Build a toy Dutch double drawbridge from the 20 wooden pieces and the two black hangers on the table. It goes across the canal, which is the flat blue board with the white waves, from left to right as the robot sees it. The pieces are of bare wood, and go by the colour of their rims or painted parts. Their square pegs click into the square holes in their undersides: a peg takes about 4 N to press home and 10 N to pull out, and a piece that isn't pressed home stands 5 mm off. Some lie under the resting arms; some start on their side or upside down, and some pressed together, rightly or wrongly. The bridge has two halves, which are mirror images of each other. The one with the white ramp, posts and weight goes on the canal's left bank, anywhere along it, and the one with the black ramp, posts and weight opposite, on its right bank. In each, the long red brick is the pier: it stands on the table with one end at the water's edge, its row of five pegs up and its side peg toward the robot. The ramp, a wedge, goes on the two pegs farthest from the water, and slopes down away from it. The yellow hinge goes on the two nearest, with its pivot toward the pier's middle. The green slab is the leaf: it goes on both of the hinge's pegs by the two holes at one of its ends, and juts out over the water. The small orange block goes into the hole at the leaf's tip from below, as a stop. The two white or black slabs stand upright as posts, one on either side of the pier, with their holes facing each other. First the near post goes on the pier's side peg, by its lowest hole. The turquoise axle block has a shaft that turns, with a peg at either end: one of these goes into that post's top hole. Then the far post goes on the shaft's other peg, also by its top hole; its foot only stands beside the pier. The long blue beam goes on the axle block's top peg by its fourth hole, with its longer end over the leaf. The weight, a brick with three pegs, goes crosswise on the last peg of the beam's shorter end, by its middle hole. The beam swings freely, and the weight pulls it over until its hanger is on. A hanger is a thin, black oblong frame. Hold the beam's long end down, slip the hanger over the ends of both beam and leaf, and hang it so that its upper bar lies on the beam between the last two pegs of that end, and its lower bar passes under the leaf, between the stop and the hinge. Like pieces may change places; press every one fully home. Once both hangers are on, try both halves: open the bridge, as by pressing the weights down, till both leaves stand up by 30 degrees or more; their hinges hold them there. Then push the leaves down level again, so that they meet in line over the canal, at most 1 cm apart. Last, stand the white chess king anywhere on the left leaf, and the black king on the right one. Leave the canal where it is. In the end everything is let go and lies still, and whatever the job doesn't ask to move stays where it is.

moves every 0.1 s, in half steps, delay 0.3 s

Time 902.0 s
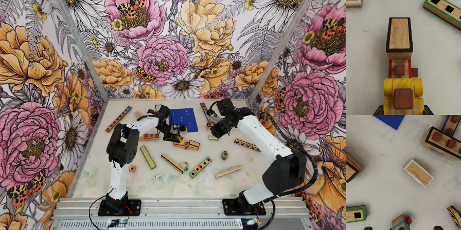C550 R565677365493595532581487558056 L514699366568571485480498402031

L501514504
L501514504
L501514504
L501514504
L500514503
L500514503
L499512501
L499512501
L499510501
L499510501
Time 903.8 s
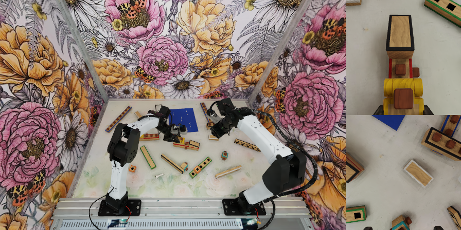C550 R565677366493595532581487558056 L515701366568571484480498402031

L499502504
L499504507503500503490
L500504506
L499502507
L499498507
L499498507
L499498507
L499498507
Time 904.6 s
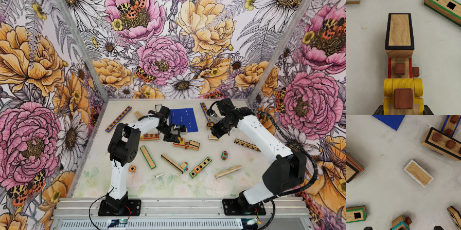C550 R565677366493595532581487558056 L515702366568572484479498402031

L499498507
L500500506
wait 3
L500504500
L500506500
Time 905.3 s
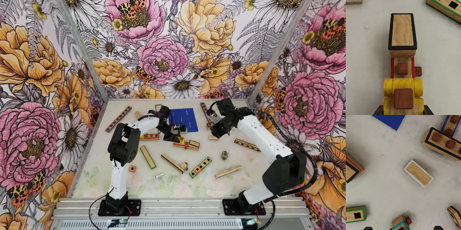C550 R565677366493595532581487558056 L515701367568572485480499402031

L500508500499502501490
L500510500
L500510500
L499508499
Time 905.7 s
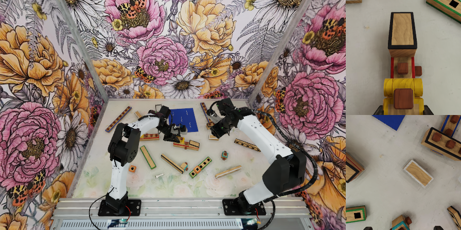C550 R565677366493595532581487558056 L515702367567572485479498402031

L499506499
L497506497
L497506497
L497506497
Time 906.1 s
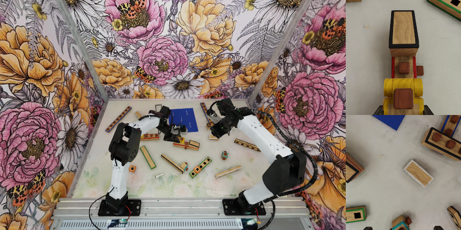C550 R565677366493595532581487558056 L515703367567572484479499402031

L497506497
L497506497
L497506497
L497506497
L497506497
L497506497
L497506497
L497506497
L497506497
L497506497
L497506497
L499506499
L500506497
L500506497
L499506499
L499506499
L497506497
L499504499
L500504497
L500506497
L499506499
L496506496496496501490
L494506491494492500490
L494508489494492500490
L494508489494494503490
L496510490497502506490
L494510489497510506490
L494510489496508507490
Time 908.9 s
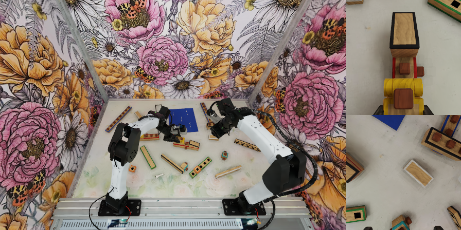C550 R565677366493595532581487558056 L515703367569571485480499402031

L494510489496502507490
L494510491497500506490
L494510491497500506490
L494510491497500506490
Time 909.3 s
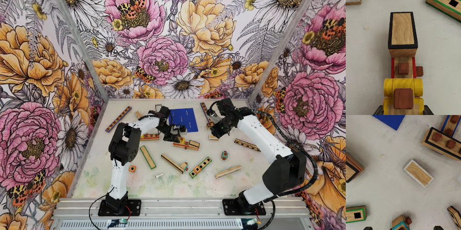C550 R565677366493595532581487558056 L515703367568571484478499403031

L494510491497500506490
L494510491497500506490
L494510491497500506490
L494510491497500506490
L494510491497500506490
L494510491497500506490
L503488497499500499490
L511468503501500490490
L511468503503498492490
L510470501501498493490
L508476500500498494490
L506482500499496496490
L504484499
L504484499
L504484499
L504482499
L504484499
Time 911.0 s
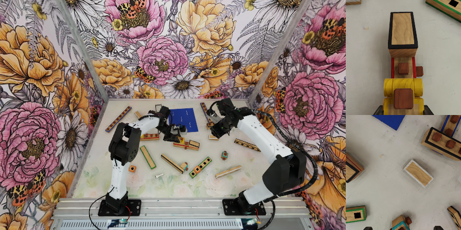C550 R565677366493595532581487558056 L515703367568571484478499402031

L504484499
L504484499
L504482499
L504484499
L510470501501498493490
L516458504503498489490
L514458503503498489490
L513460504503498489490
L511464503500498492490
L507470501500496494490
L506474500500496494490
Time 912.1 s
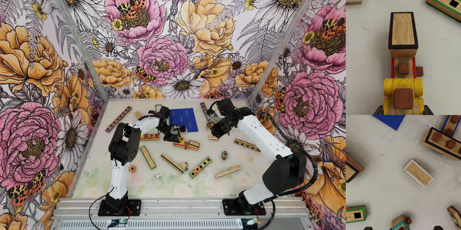C550 R565677366493595532581487558056 L515703367568571484478499402031

L506474500500496494490
L507474501500496494490
L506474500500496494490
L506474500500498494490
L506474500500498494490
L506474500500498494490
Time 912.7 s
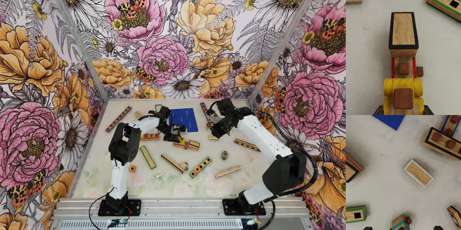C550 R565677366493595532581487558056 L515703367568571484479498402031

L506474500500498494490
L506474500500498494490
L506474500500498494490
L506474500500498494490
L506474500
L506476500
L507476501503500494490
L507476504506500494490
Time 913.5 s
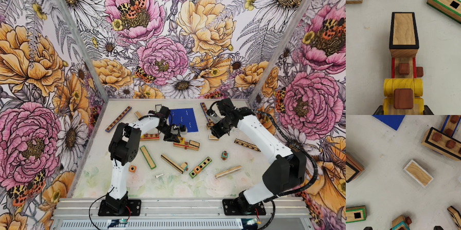C550 R565677366493595532581487558056 L515703367568571484480497402031

L507476504507500493490
L507476507507500493490
L507478507507502493490
L507480510507502493490
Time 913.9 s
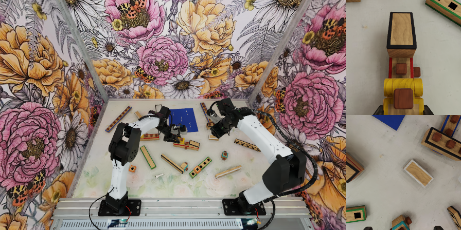C550 R565677366493595532581487558056 L515702366568571483481495402031

L507480510507502493490
L508480509507502493490
L507480510507502493490
L507480510507502493490
L507480510507502493490
L507480510507502493490
L507480510507502493490
L506486511507504496490
L503492511507506499490
L500496511508508500490
L501500513508510500490
L500506514508508500490
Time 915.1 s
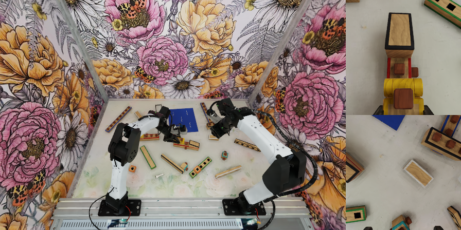C550 R565677366493595532581487558056 L515702366568571483481495402031

L501508516508500500490
L501514516507492499490
L500516514506494500490
L500510514506498500490
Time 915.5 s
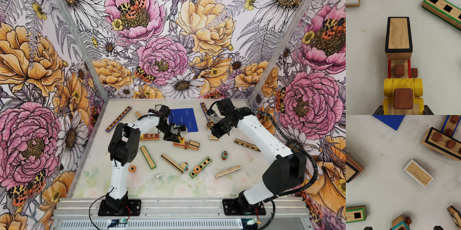C550 R565677366493595532581487558056 L515700366568571482478497402031

L503496520510502499490
L503496520510502499490
L503496520510500499490
L503496520510500499490
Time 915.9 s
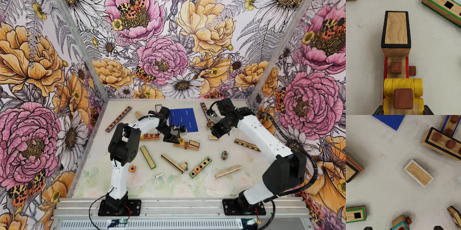C550 R565677366493595532581487558056 L514702366567572483480495402031

L503498520510500499490
L503498520510500499490
L503498520510500499490
L501498518508500500490
L501498518508500500490
L501498518508500500490
L503498520510500499490
L503498520510500499490
L501498518508500500490
L503498517508500500490
L503498517508500500490
L501498516507502499490
L501498516507502499490
L501498516507502499490
L503500514507502499490
L503500514507502499490
L503500514507502499490
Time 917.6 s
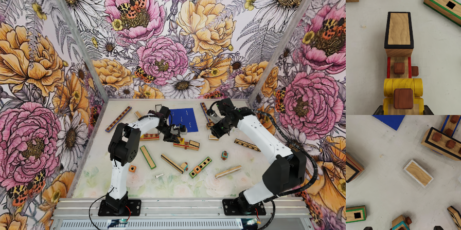C550 R565677366493595532581487558056 L514702366567572483480496402031

L501500513507500499490
L501500513507500499490
L501502513507500499490
L500502511
L500502511
L500502508
L500502508
L499502507
L497502506
L499502504
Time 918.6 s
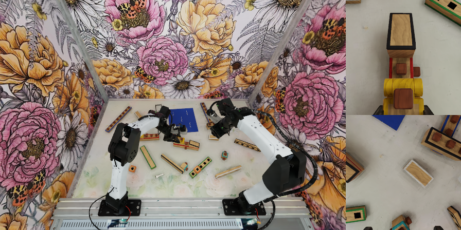C550 R565677366493595532581487558056 L515702367568572484480497402031

L499502504
L499502504
L499502504
L499502504
L499502504
L497502503
L497502503
hold
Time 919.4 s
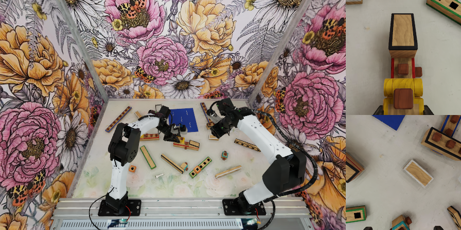C550 R565677366493595532581487558056 L515702367568572485480498402031

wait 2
L499504501501500501490
L500506500499500501490
L500508500
L500510500
L500512500
L500514500
L500514500
L499514499
L499514499
L499514499
L499514499
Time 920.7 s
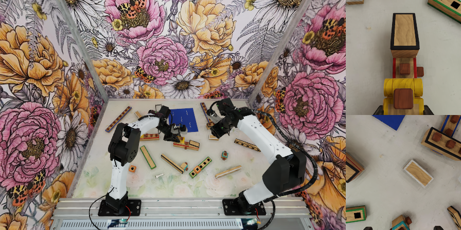C550 R565677366493595532581487558056 L515702367568572485480499402031

L499514499
L499514499
L499514499
L499514499
L499514499
L500512497
L500512497
L500508497
L499506499
L499506499
L504488501500500497490
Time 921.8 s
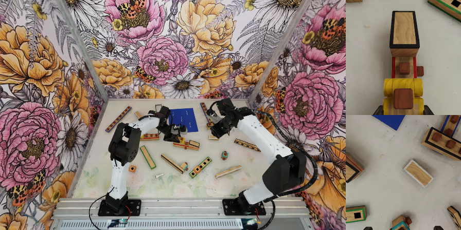C550 R565677366493595532581487558056 L515703367568572485480498402031

L510470504503500492490
L510470504503500492490
L510470504503500492490
L507476501501500493490
L504482499501500496490
L504482499
L504482499
L501482499
L501482499
L501482499
L503482497
L504482499
L503482497
L504482499
L504482499
L503482497
L501482499
L501482499
L504482499
L504482499
L503482497
L501482499
L503482497
L504482499
L504482499
L503482497
L504482499
L503482497
L503482497
L503482500
L501482499
L500488497500498497490
L500494494499496499490
L499498493497494500490
L497502492496494501490
L494502491496496501490
L493504490
L494504489497506503490
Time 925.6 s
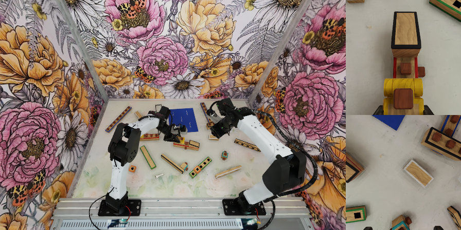C550 R565677366493595532581487558056 L515703368569571486481499402031

L496506487497512503490
L497504489497510503490
L499504493497504503490
L499506496
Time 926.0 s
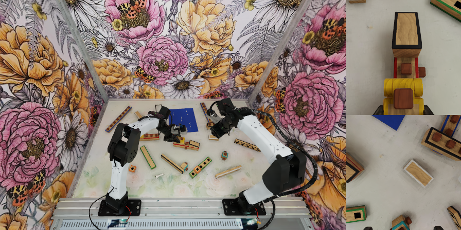C550 R565677366493595532581487558056 L515703367568572486481499402031

L497506497
L499506496
L499506496
L499506496
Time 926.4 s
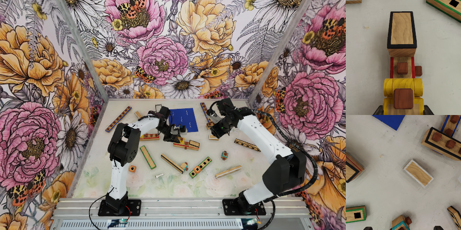C550 R565677366493595532581487558056 L514702366568572485479499402031

L499506496
L497506497
L499506499
L499506499
L499506499
L499506499
L499506499
L499504499
L499506499
L499506499
L500504500
L500504500
L500504500
L500504500
L500504500
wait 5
L503492503500500497490
L506482503500498494490
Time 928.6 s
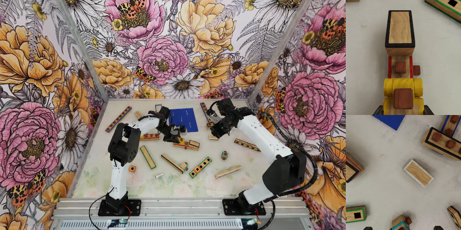C550 R565677366493595532581487558056 L514703366567572484479498402031

L506482503
L506484503
L503486503
L503488503501498496490
L504488501
L504490501
L504490501
L503490500
L503490500
L501490501
L503490500
L503490500
L503490500
L503490500
L503490500
L503490500
L503490500
L501490499
L501492499
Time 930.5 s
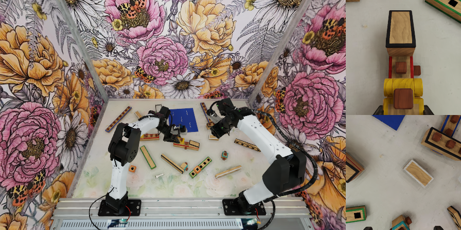C550 R565677366493595532581487558056 L514703367568572484480497402031

L501492499
L501492496
L501492496
L501492496
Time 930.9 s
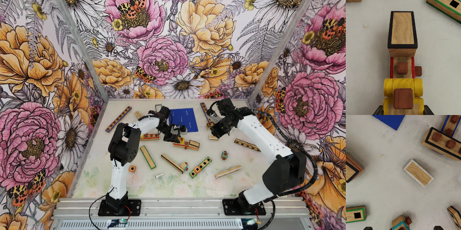C550 R565677366493595532581487558056 L515702367568572484480497402031

L500492497
L501492496
L500492497
L500492497
L500492497
L500492497
L499498501501496499490
L496502504503492500490
L496502504503494500490
L494502503503496503490
L494504500503504506490
L496504499504512507490
L494504500504510507490
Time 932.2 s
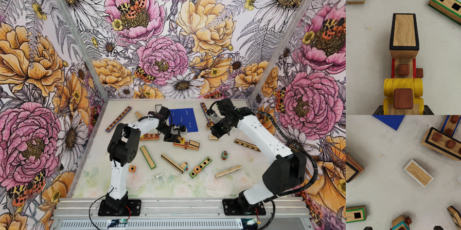C550 R565677366493595532581487558056 L515703367569571486482498402031

L494504506504504504490
L494512503503502506490
L493514501500502506490
L493516499500502506490
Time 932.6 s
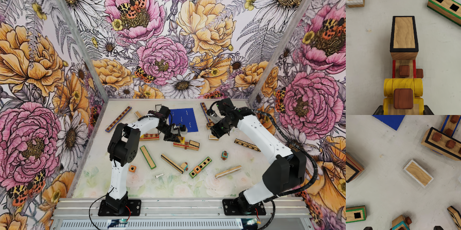C550 R565677366493595532581487558056 L515701367569571486480500402031

L493514501500502506490
L494514500500502506490
L494514500500502506490
L494514500500502506490
L494514500500502506490
L494514500500502506490
L494514500500502506490
L496512501
L496508504
L497504506
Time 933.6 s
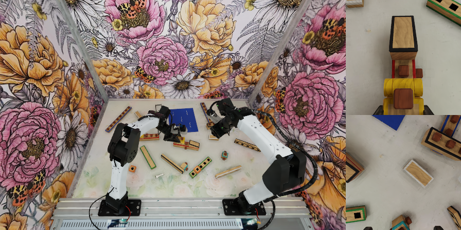C550 R565677366493595532581487558056 L515702367569571485479499402031

L499502507
L499502507
L499502507
L499502507
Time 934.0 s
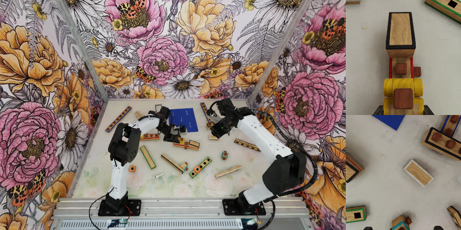C550 R565677366493595532581487558056 L515703367568571484479498402031

L499502507
L499502507
L499502504
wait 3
L501496501
L501488501499498499490
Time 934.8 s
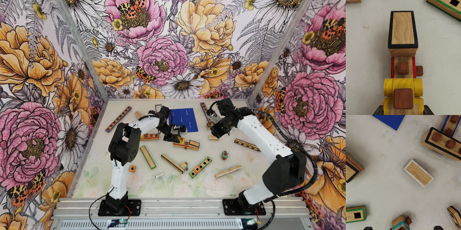C550 R565677366493595532581487558056 L515703367568572485479499402031

L501488501
L501490499
L503492497
L501492499
L501490499
L501492499
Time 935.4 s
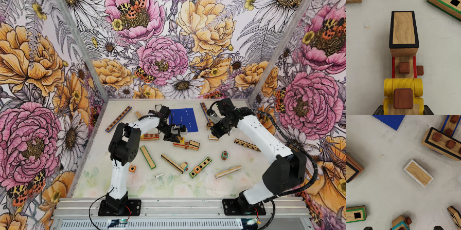C550 R565677366493595532581487558056 L515702367567572485479499402031

L503492497
L503492497
L503492497
L501492499
L501490499
L501492499
L503492497
L503492497
L501492499
L501492499
L503492497
L503492497
L503492497
L501492499
L501492499
L501492499
L503492497
L503492497
L503492497
L501492499
L501492499
L501492499
L503492497
L501496493499496499490
L500502492496492499490
L499502490496494499490
L499496493
L501490496
L500490494501506499490
L500492494501512499490
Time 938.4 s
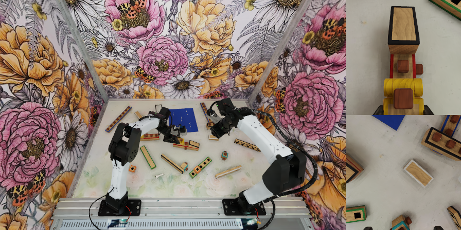C550 R565677366493595532581487558056 L514704366567572484481496402031

L501492496501510499490
L501496496501504499490
L501504493
L499506493
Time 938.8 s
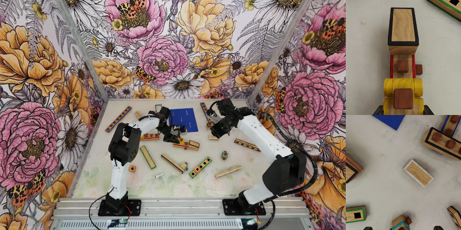C550 R565677366493595532581487558056 L514702367567572484479497402031

L499508493
L499508493
L499508493
L499506493
L499508493
L500506494
L499504496
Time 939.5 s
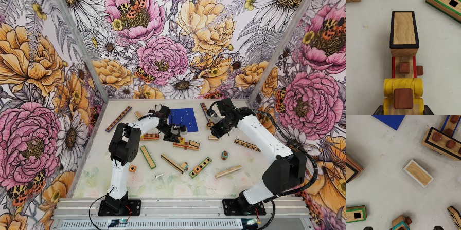C550 R565677366493595532581487558056 L514702367567573484479497402031

L499504496
L499504496
L500504494
L500504494
L501504496
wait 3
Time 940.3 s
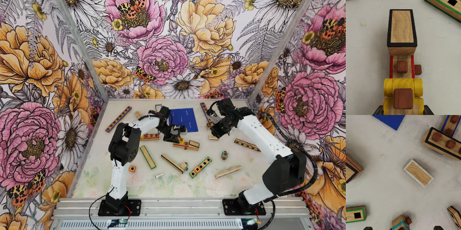C550 R565677366493595532581487558056 L514703366567573483479497402031

hold
L499502496
hold
hold
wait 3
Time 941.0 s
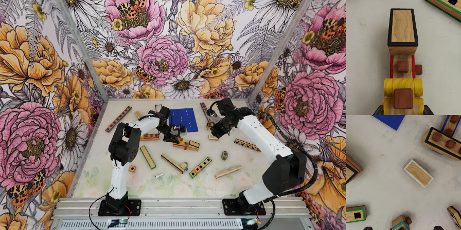C550 R565677366493595532581487558056 L514703366567573483479497402031

L501502499
L500508500
L490530496499500507490
L482550493497498514490
L473564487493498521490
L463582483490498530490
L456588479494496531490
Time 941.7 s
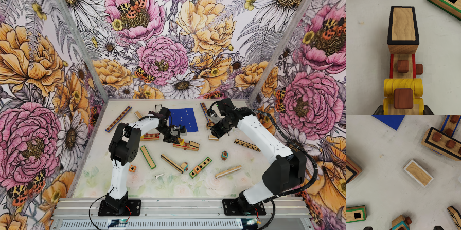C550 R565677366493595532581487558056 L514704366567572483479497402031

L451594476497496534490
L452590477493496541490
L455586480486496551490
L455586480477496548490
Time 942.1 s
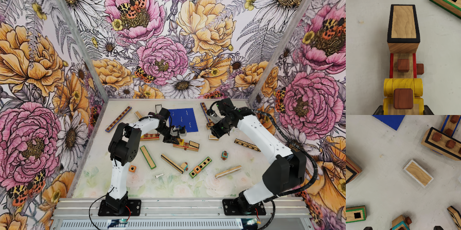C550 R565677366493595532581487558056 L514705366569571485479500402031

L455584480472496542490
L453586476479496532490
L452586474486496523490
L453588473489496528490
